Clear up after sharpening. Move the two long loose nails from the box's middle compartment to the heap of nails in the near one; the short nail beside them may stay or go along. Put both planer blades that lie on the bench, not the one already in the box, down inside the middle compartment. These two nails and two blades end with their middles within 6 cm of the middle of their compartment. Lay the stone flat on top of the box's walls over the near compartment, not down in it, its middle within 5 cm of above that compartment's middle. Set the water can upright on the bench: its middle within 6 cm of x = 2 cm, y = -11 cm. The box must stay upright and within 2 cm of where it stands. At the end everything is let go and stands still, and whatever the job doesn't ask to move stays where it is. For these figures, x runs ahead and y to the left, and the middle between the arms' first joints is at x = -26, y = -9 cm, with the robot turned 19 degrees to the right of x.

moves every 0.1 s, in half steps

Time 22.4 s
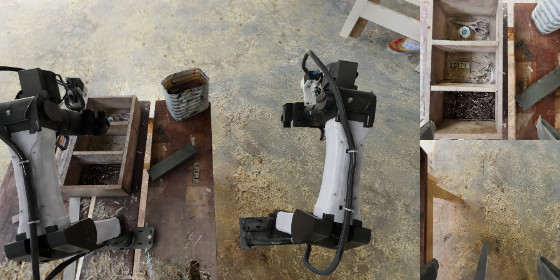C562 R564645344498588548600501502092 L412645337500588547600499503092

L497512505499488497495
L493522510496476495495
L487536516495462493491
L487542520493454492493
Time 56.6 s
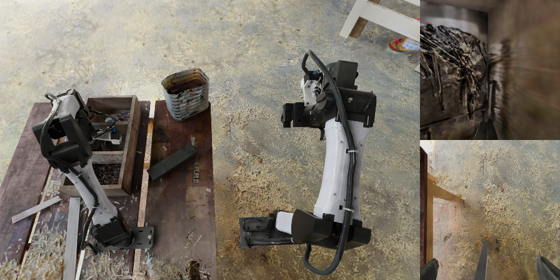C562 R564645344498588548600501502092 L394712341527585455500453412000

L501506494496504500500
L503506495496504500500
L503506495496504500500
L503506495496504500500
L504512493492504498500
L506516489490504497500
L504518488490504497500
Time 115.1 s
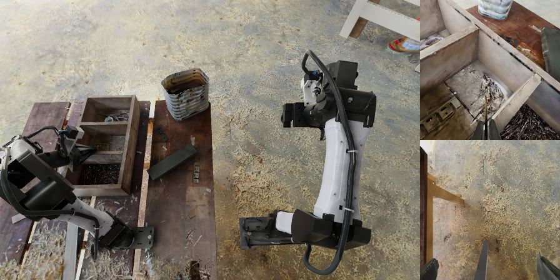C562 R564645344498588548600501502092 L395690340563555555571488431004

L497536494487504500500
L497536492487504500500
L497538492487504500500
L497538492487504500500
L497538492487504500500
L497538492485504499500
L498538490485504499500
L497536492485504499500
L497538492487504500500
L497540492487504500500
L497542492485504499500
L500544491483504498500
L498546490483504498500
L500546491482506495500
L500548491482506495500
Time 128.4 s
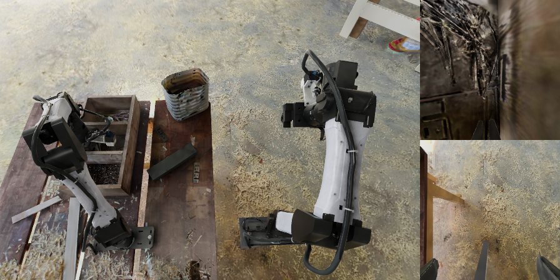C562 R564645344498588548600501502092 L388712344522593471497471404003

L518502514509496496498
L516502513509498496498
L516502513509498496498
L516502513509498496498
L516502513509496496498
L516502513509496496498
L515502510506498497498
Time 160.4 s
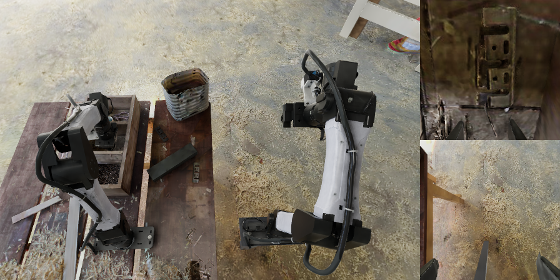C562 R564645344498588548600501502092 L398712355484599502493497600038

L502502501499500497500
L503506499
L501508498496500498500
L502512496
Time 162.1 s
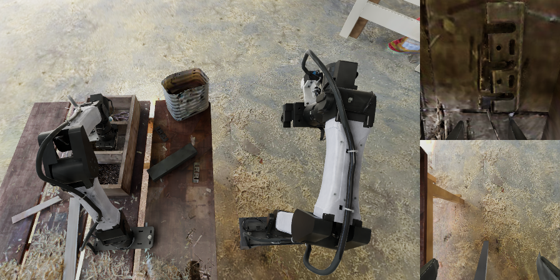C562 R564645344498588548600501502092 L398714354485599500493499600035

L501510498496502498488
L502516496494500499490
L501520494492500498500
L502522492492500498500
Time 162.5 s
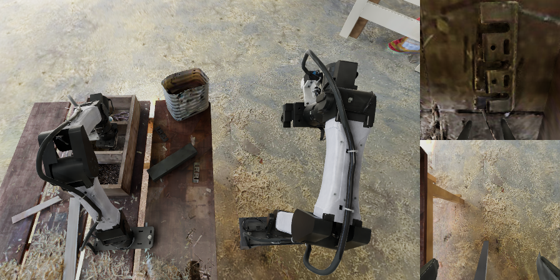C562 R564645344498588548600501502092 L398714355485599501494498600023

L502524492490500497500
L501524489490500497491
L501524489490500497491
L504526488490500497490
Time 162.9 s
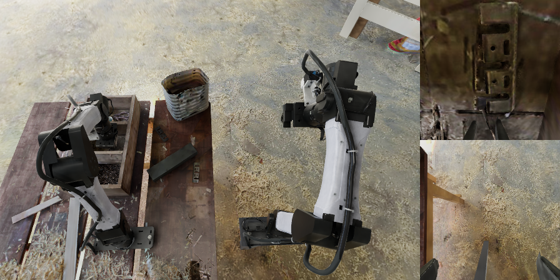C562 R564645344498588548600501502092 L398714355485599501494498600013

L504526488489500499494
L505526487489500499490
L504526488490500497493
L504526488490500497500
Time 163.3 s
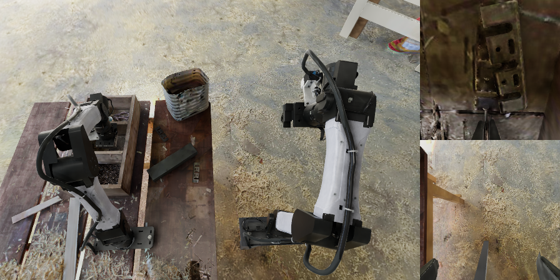C562 R564645344498588548600501502092 L398714355485599500494499600003

L504526488490500497500
L504526488490500497500
L504510493496500500498
L502494496500500500498
L502476501506500501498
L500460504512500504498
L500442509518500505498
L499424511524500506498
L499434511520500506498
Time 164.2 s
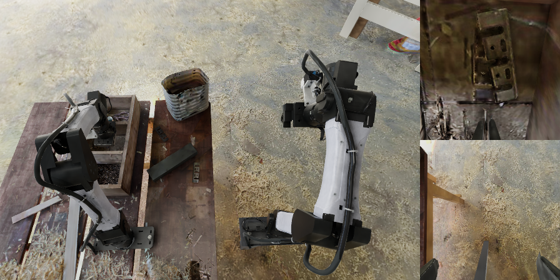C562 R564645344498588548600501502092 L398709356484599506494493600003

L501454507514500503498
L501472503508500502498
L501476503506500501498
L501476503506500501498
L501476503506500501498
L501476503507500504498
L499476502507500504498
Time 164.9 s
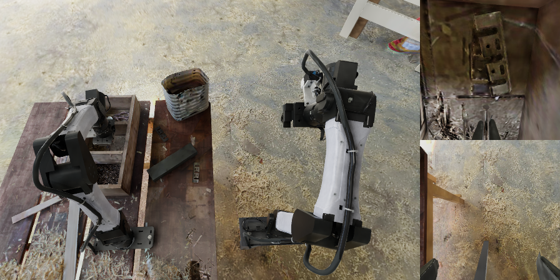C562 R564645344498588548600501502092 L398707357484598508494491599003

L499476502505500503498
L500478500
L499480502
L499480502505500503498
L499480502505500503498
L499480502505500503498
L499480502
L500480500
L500480500
L499480502
L500480500
L498450504499504506498
L496422507495510509498
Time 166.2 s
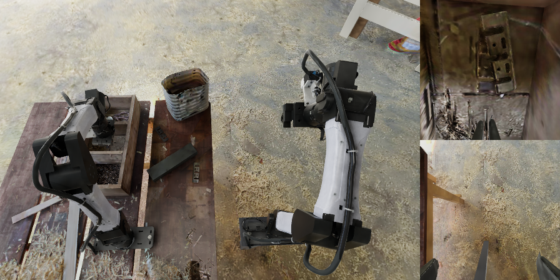C562 R564645344498588548600501502092 L398705355485599504494495600003

L494382512502522514498
L493364510506534519498
L497388489502544517498
L498410483503550515498
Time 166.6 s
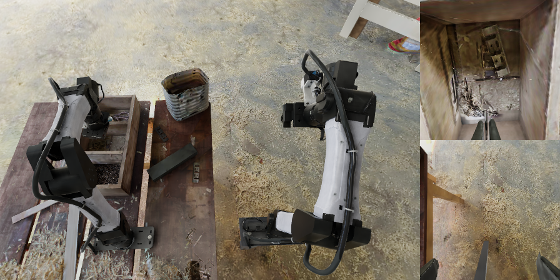C562 R564645344498588548600501502092 L398690353482598504509498600003

L500438475502554513498
L499454472502558510498
L499468463500558509498
L500480462498558508498
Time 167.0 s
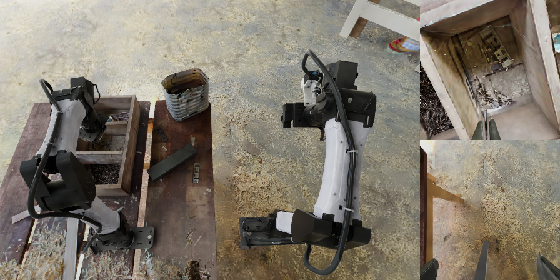C562 R564645344498588548600501502092 L398684348480598509535499594003

L499486463499558506498
L500486466500558504498
L500486466501560503498
L501486467501560503498
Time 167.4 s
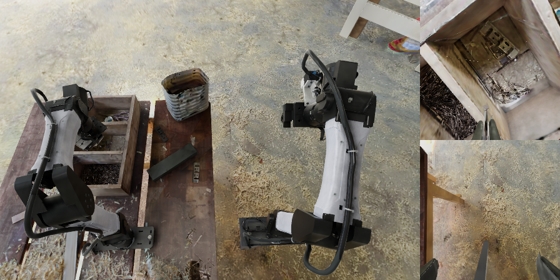C562 R564645344498588548600501502092 L397684342482598513559500581003

L504488466501560503498
L504490466503560504498
L504490466503560504498
L504490466501560503498
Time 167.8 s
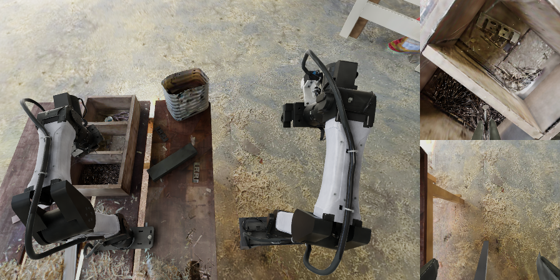C562 R564645344498588548600501502092 L397683335486598517578501562003

L505490469502560501498
L505492469502560501498
L508496468502560501498
L509500469502560501498
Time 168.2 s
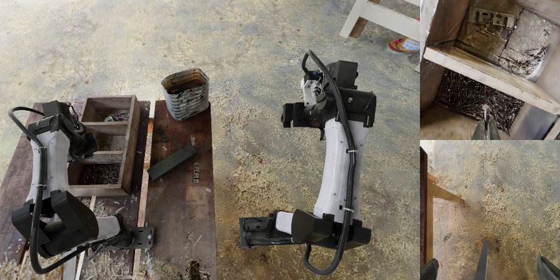C562 R564645344498588548600501502092 L396683330490598520592501539003

L509506469501560503498
L509512469501560503498
L508536475502554501498
L507558483502550501498
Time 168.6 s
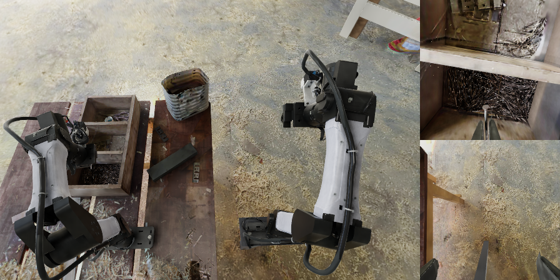C562 R564645344498588548600501502092 L396688325495598520599502514003

L509572491499536497498
L511568497497522496498
L508560502497512496498
L506550501496506495498
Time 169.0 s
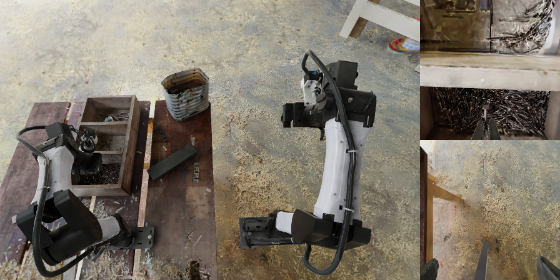C562 R564645344498588548600501502092 L396699325498598520600502504003

L506542501498504495498
L508534502
L508530502
L506526501
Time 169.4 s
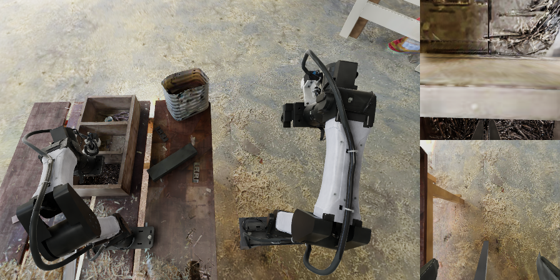C562 R564645344498588548600501502092 L396705325499598519600501503003

L506524501
L506522501
L506522501
L506522501
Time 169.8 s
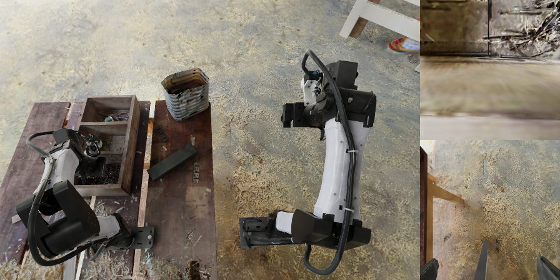C562 R564645344498588548600501502092 L396708325499598519600501503003

L507518499
L507510499
L506506501
L505504503
L505504503
L505504503
L505504503
L505504503
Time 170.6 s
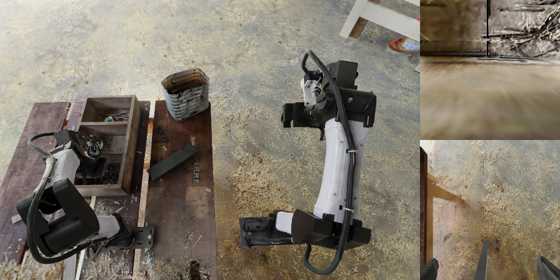C562 R564645344498588548600501502092 L396709325499598519600500503003

L506504501
L506504501
L504504500
L504502500
L504502500
L504502500
L504502500
L504502500
L504502500
hold
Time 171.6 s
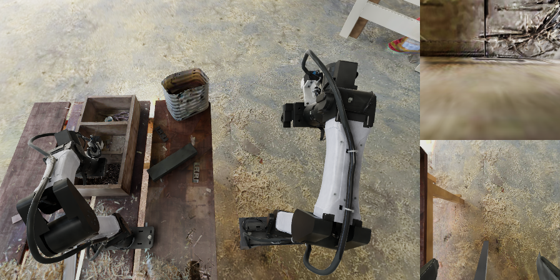C562 R564645344498588548600501502092 L396709325500598519600500503003

hold
hold
L502500501500502500514
L502500501500500500512
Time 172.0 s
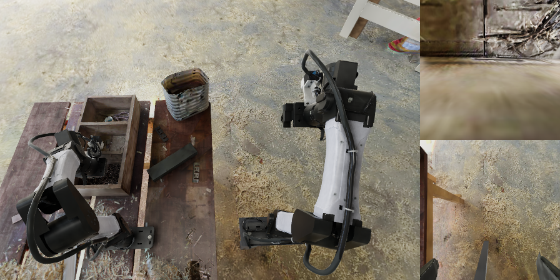C562 R564645344498588548600501502092 L397709325500598519600499502010

L499500502499500502508
hold
hold
hold
L494454511504500505500
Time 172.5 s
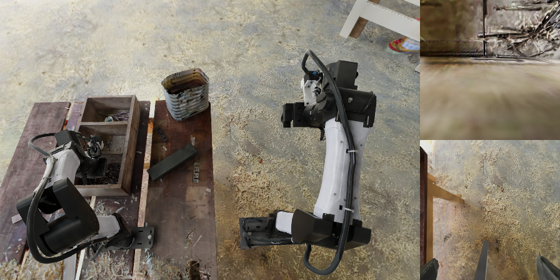C562 R564645344498588548600501502092 L397709324501598519600499502014

L490408520511500508500
L484362530515500510500
L480336539517500511500
L478370559516500508495
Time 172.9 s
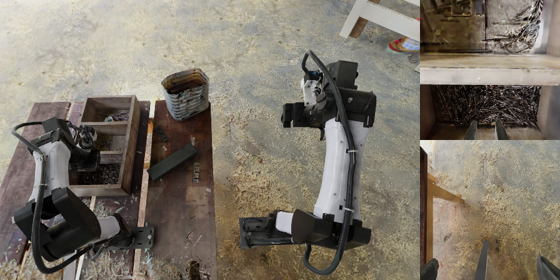C562 R564645344498588548600501502092 L396692327500598520600500502013

L475410577517500507495
L479446584511498501500
L489468555505498498500
L488474562510496498500
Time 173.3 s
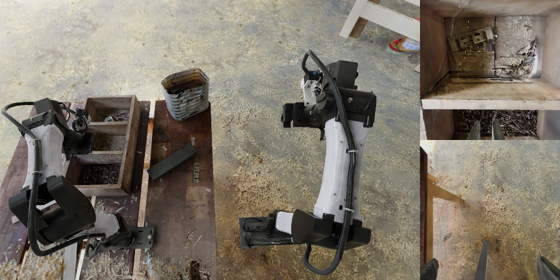C562 R564645344498588548600501502092 L392685338499597524600501500009

L486476574514496498500
L481478592516496499500
L488482570514498498500
L491502561512498499491
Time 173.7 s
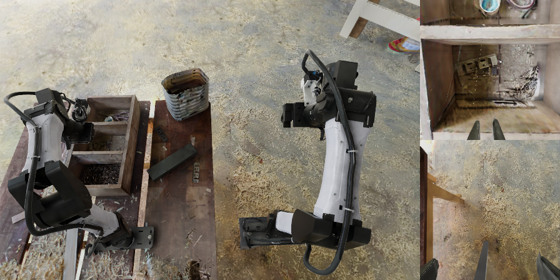C562 R564645344498588548600501502092 L390685349499596529600501501005

L491522561510498498491
L491534561506498497500
L493550548505496496500
L494556542505496498500
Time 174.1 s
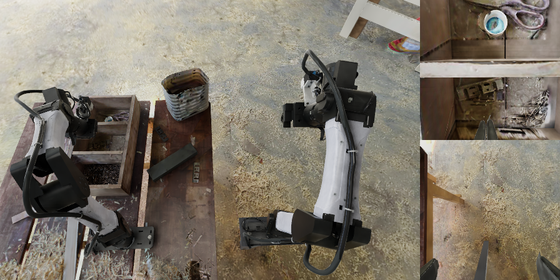C562 R564645344498588548600501502092 L387693358498594533600502501000

L499566529
L506572519498498495500
L505564516501498494500
L507548517503498495500
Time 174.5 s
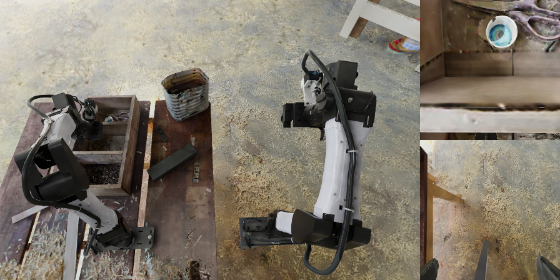C562 R564645344498588548600501502092 L386703362498594535600502501000

L507540513
L507526508
L508524506502498496500
L505520507
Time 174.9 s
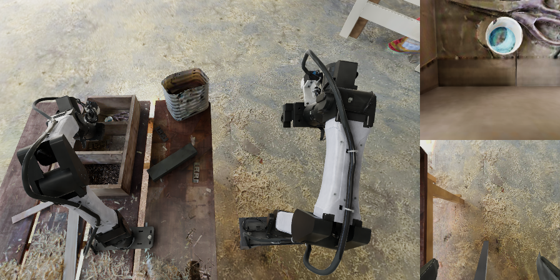C562 R564645344498588548600501502092 L386708364498593537600502501000

L506522505
L507522504502498496500
L507522504
L507522504
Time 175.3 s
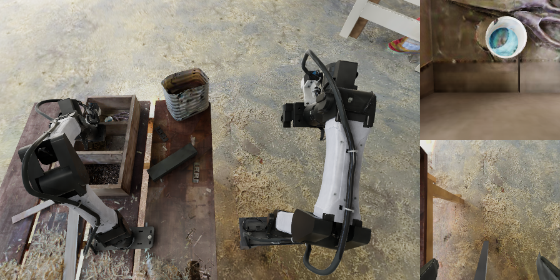C562 R564645344498588548600501502092 L386710365498592539600502501000

L507520504501498498500
L508514502
L509510500
L506504501
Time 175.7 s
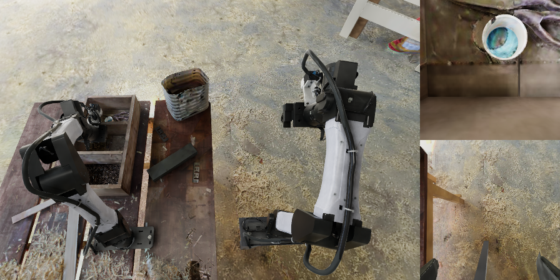C562 R564645344498588548600501502092 L387712366498592539600502501000

L504504500
L504504500
L504504500
L504504500
L503504499
L503504499
L503504499
L503504499
L503504499
L502504501
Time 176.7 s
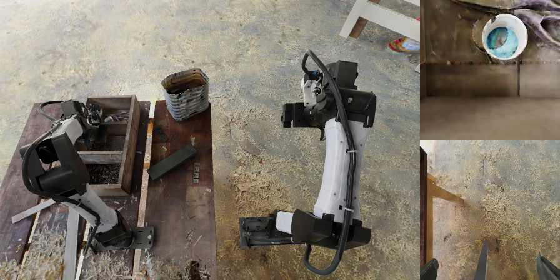C562 R564645344498588548600501502092 L387712366498592539600502501000

hold
hold
hold
hold
L503510499496500498500
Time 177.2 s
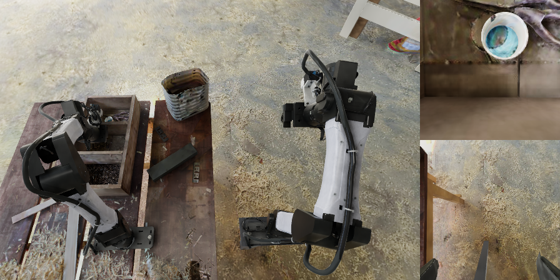C562 R564645344498588548600501502092 L387713366498592539600501502000

L502522496493500496500
L503524495493500496500
L502522496493500496500
L502522488488500496500
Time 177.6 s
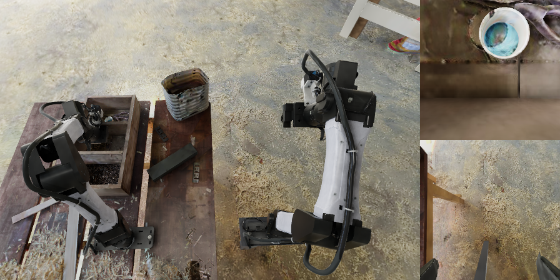C562 R564645344498588548600501502092 L387714365499593538600501502000

L501522480481500497500
L502522474475500496500
L501520469474500498500
L500520466473500500500
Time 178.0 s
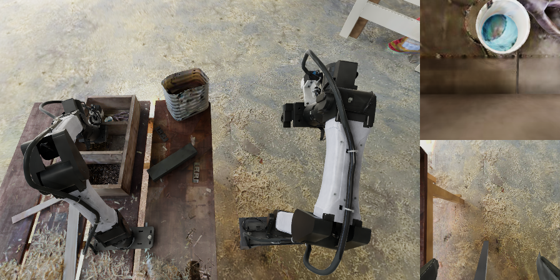C562 R564645344498588548600501502092 L388714364501595531600498502000

L499520463472500501500
L496516473480500503500
L494510481487500504500
L491492486495500506500
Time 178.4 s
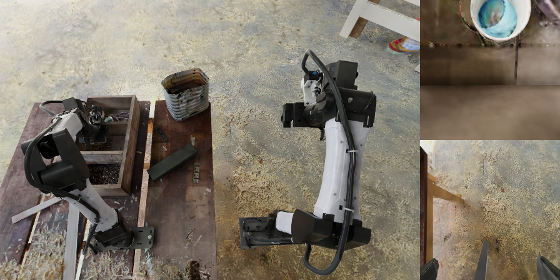C562 R564645344498588548600501502092 L388714362502596526600498502000

L490474493500500509500
L492446494504500509514
L493420496507502508506
L491394504513502509500
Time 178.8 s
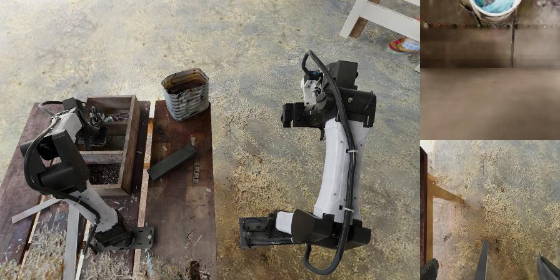C562 R564645344498588548600501502092 L389712358502598522600497502006

L487376520521502511500
L498358512521514511524
L515348497518526509524
L523346490518536509535
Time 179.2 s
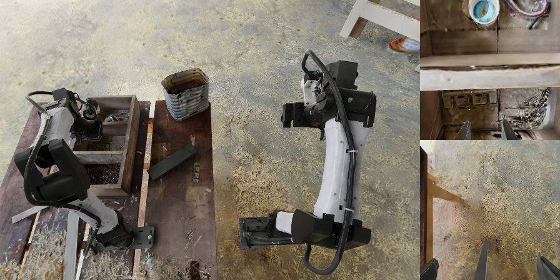C562 R564645344498588548600501502092 L391696356503597523600498497033

L529348492518540509524
L519396499514532507511
L508442506512520506500
L503474504507512504500
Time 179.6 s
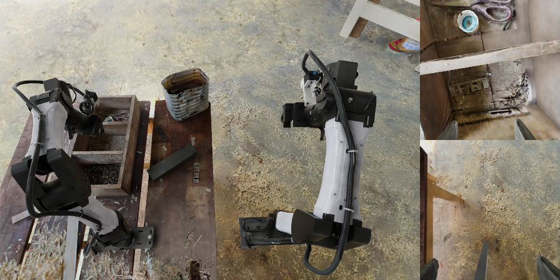C562 R564645344498588548600501502092 L394684355504597525599499485050

L502484501504508502500
L503490499502506501500
L501496498
L503496499500506500500
L502496496
L501496498
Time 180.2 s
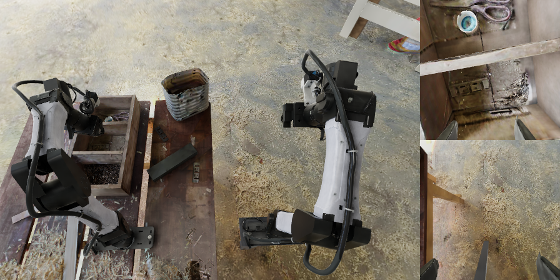C562 R564645344498588548600501502092 L394684355505597526599500484050

L503496499
L501496498
L501496498
L501496498
L501496498
L501496498
L501496498
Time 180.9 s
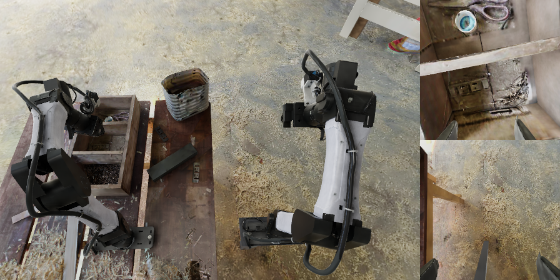C562 R564645344498588548600501502092 L394684355505597525598499482050

L501496498
L500494500
L500494500
L499494502
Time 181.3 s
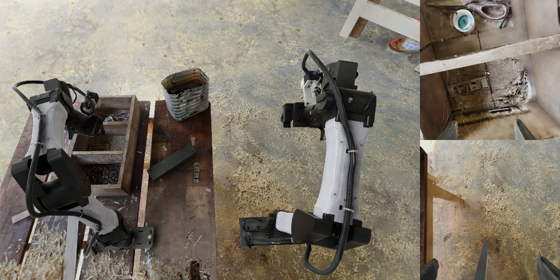C562 R564645344498588548600501502092 L394684355506597525598499481050

L499494502
L499494502
L522492509504512500506
L545490517508524497506
L571492524509536496511
L583496527512542495508
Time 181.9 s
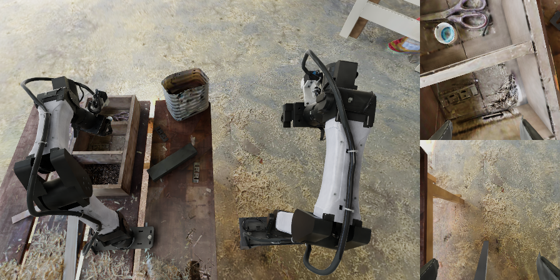C562 R564645344498588548600501502092 L402684357510596526595498469061

L560496520509532496500
L561500518509532496508
L566502521509536496508
L556504518507530495500
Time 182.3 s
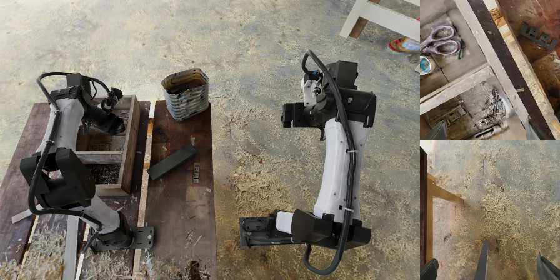C562 R564645344498588548600501502092 L413684361517595528587498451070

L560500522507532495508
L566496530512536495508
L555492529511530497500
L559494530512530495508
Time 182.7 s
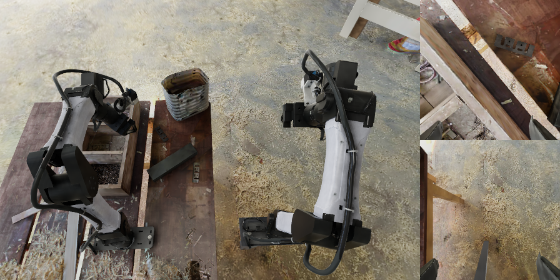C562 R564645344498588548600501502092 L422686363525594525578497437079

L564500533513532496508
L560502531513530496500
L560518524509528496506
L555534520507524495506
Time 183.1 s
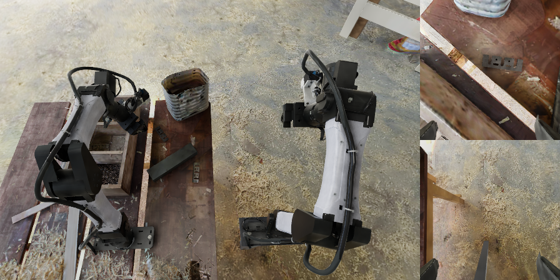C562 R564645344498588548600501502092 L432688368530592527567499426089

L562552514503526495500
L545546501497518496500
L536556501497512496500
L529558504501506498500
